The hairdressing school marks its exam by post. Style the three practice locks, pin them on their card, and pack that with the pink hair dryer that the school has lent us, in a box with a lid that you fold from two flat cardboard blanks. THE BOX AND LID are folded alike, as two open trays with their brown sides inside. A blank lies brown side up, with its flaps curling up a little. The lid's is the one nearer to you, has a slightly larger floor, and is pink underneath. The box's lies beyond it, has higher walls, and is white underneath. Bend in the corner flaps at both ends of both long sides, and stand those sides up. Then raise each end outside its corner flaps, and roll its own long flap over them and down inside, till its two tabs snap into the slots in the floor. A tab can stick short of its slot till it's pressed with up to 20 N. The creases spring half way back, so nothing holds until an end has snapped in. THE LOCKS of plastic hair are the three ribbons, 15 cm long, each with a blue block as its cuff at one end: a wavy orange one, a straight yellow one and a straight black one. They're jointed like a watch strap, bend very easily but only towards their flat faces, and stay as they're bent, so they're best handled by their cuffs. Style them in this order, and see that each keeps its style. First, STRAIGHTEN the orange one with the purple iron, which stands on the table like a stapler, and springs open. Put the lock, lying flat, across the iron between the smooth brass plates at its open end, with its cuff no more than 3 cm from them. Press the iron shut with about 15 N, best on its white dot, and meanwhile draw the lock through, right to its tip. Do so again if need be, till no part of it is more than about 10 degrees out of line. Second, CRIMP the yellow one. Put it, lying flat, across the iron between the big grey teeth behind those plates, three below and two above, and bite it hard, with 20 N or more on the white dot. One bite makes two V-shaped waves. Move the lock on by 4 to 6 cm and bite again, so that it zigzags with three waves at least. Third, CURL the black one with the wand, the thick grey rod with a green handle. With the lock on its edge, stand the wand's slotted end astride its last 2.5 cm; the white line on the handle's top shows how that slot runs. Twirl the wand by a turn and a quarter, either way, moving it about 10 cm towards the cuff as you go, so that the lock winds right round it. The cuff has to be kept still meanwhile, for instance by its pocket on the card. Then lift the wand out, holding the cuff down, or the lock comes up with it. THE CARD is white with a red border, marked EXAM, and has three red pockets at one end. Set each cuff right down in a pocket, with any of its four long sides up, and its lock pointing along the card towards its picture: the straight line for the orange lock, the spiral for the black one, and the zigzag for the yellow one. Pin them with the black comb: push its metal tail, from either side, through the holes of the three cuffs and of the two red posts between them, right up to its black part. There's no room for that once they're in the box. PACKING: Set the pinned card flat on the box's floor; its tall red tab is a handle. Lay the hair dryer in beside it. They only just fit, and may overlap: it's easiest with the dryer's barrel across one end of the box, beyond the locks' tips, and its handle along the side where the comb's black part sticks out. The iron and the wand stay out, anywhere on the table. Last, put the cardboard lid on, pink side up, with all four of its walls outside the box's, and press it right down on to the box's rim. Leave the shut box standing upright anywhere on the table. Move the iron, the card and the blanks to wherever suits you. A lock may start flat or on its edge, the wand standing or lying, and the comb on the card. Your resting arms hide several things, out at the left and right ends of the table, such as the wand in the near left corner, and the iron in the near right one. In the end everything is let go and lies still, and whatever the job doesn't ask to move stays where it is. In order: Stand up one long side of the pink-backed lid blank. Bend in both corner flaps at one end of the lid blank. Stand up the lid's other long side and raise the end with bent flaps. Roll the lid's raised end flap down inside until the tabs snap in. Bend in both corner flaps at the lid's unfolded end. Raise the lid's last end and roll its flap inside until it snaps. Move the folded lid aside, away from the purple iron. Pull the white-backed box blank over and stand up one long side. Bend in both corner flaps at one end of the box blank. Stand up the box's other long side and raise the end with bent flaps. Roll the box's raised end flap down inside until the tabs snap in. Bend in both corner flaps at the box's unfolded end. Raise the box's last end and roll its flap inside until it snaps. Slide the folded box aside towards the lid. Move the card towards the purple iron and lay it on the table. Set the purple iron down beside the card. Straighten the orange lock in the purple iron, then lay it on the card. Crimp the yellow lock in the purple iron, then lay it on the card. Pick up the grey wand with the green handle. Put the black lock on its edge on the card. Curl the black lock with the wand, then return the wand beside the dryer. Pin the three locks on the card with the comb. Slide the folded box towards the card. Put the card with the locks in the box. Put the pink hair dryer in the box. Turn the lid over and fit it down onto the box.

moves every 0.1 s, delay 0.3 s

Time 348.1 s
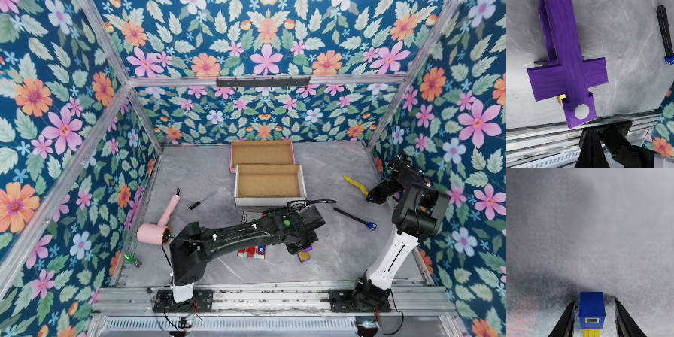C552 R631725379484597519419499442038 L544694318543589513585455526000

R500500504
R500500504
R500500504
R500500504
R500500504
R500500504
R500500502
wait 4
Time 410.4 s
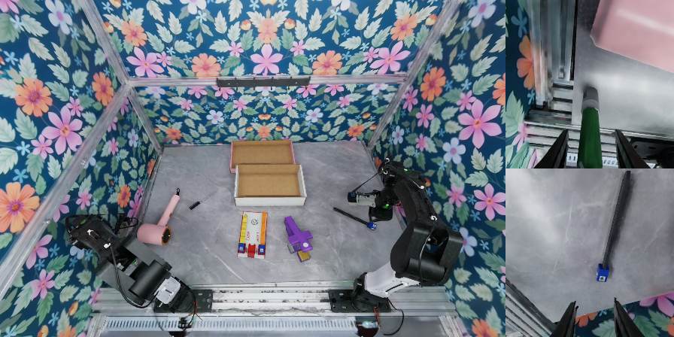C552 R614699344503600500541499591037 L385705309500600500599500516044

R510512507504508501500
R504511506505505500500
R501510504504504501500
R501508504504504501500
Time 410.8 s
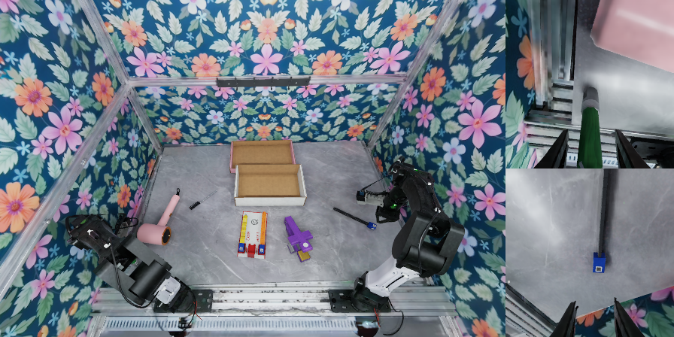C552 R620705344502600497549502587037 L385705309500600500599500516044

R501506505504504501500
R501504503504504501500
R500502503504504501500
R500502503504504501500
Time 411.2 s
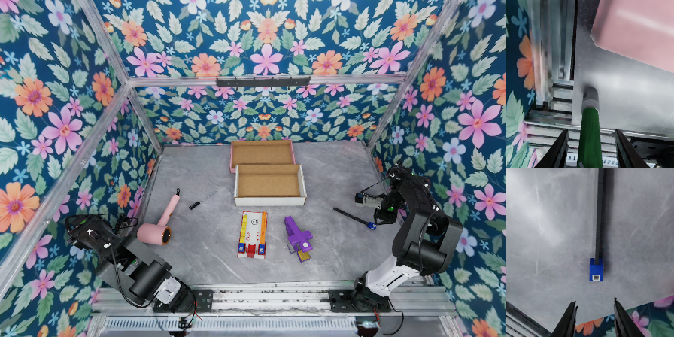C552 R620710345502600497550501587037 L385705309500600500599500516044

R500502503503504501500
R500501503503503501500
R500498502503503501500
R499495502503503501500
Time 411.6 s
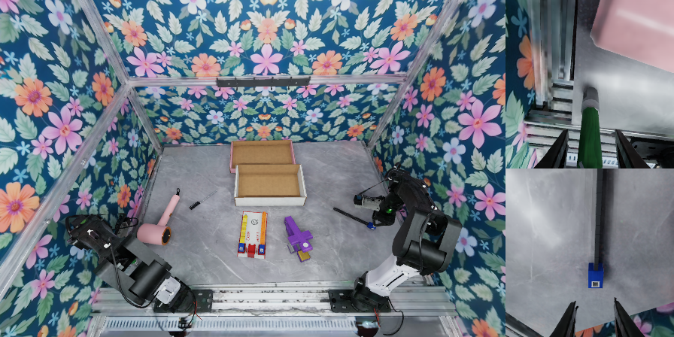C552 R621713345502600498550500587037 L385705309500600500599500516044

R499493502503503501500
R499493501502503501500
R499493501502503502500
R499493501502503502500
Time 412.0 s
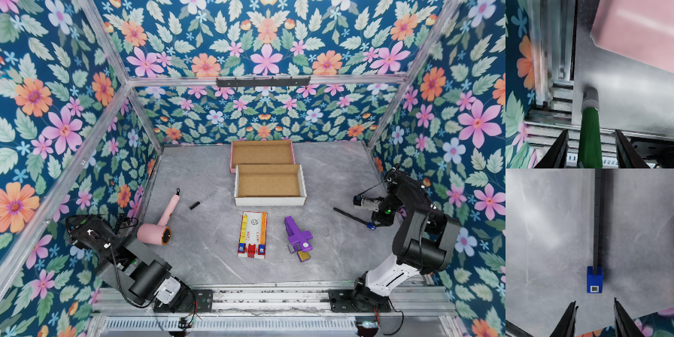C552 R621714345503600499550500587037 L385705309500600500599500516044

R499493501502503502500
R499492501502503501500
R499492501502503501500
R499492501502503501500
R499492501502503501500
R499492501502502501500
R499492501502502501500
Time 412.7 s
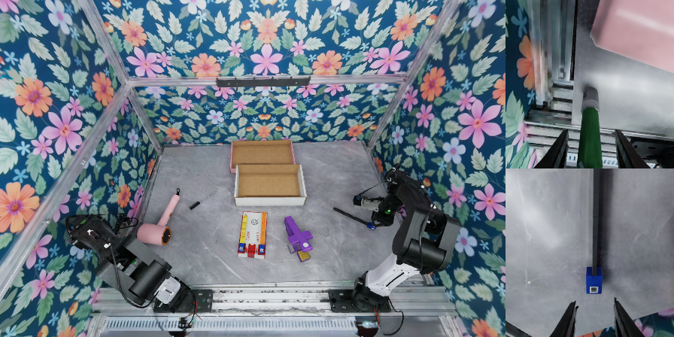C552 R621714345502600499550500586037 L385705309500600500599500516044

R499492501502502501500
R499492501502502501500
R499492501502502501500
R499492501502502501500
R499492500502502501500
R500492501
R501492502
R501492502
R501492503
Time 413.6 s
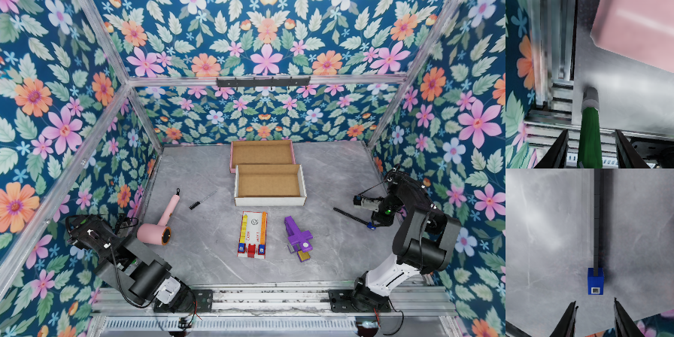C552 R620714345500600498552501585037 L385705309500600500599500516044

R501492503
R501492503
R501492503
R501492503
R501492503
R501493503
R501495502
R501498501
hold
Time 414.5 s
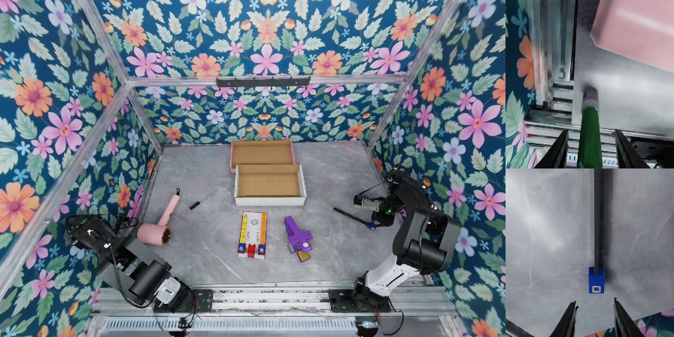C552 R620712345501600500552500585037 L385705309500600500599500516044

hold
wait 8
R500510500 L500500500500500500460
R501518499 L500500500500500500460
R501523499 L500499500500500500476
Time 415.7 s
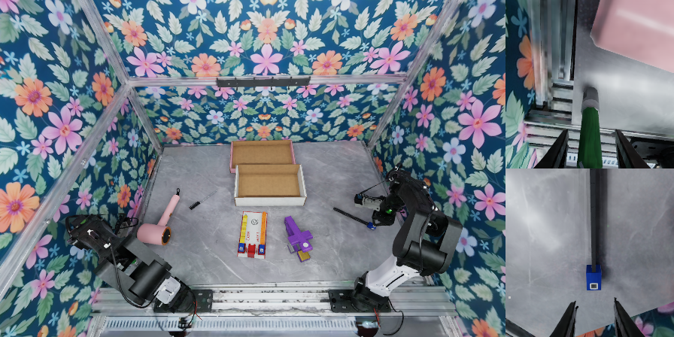C552 R621712345501600500552499585037 L385705309500600500599500516034

R500527497 L500500500500500500480
R500526498 L500499500500500500480
R500526498 L500500500500500500480
R499521497
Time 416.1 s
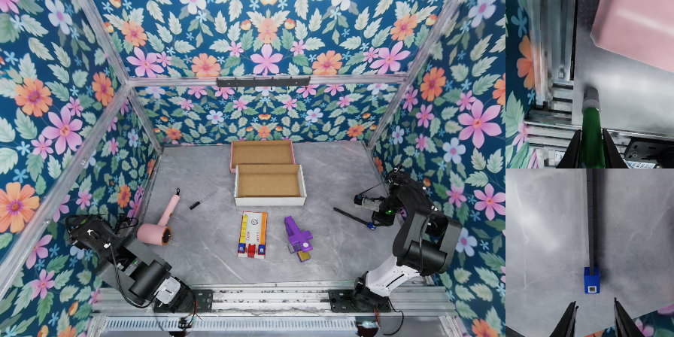C552 R621714346502600502553497585037 L385705309500600500599500516020

R499520497
R499519497
R498522496
R497523494497500501500
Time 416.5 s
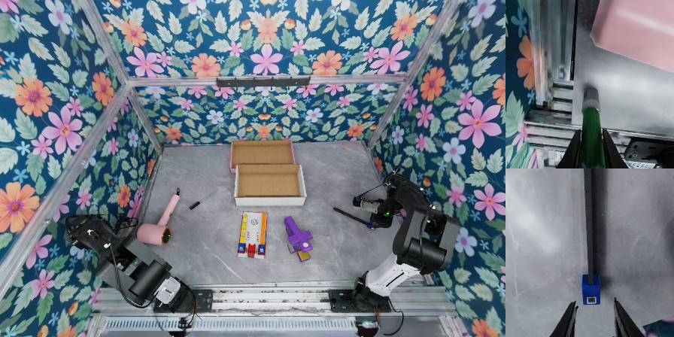C552 R621718346502600503553496585037 L385705309500600500599500516020

R497521494497500501500
R498517495
R498514496
R498513495497499501500
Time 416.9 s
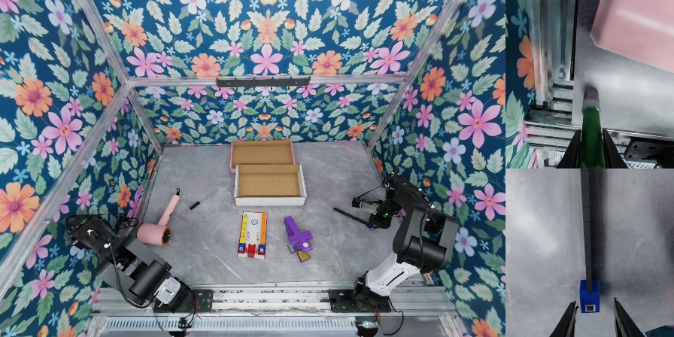C552 R621721346502600503553497585037 L385705309500600500599500516020

R497513494497499501500
R497513494497499501500
R497513494497500501500
R497513494497500501500
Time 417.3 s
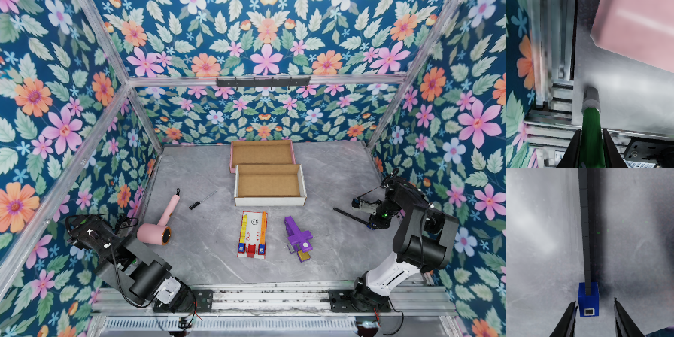C552 R622721347502600504553496585037 L385705309500600500599500516020

R497513494496500501500
R497513493496499501500
R497513493496499501500
R497512493496499501500
R497512493496500501500
R497512493496500501500
R496515492495499502500
R496518491495499502500
R495520490494499502500
R496514492496499501500
R498508495498500501500
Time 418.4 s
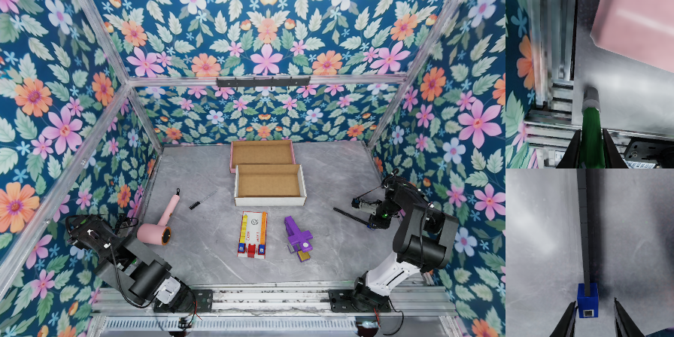C552 R622722346502600503553496585037 L385705309500600500599500516020

R498506496
R498506496
R498506496
R498506496
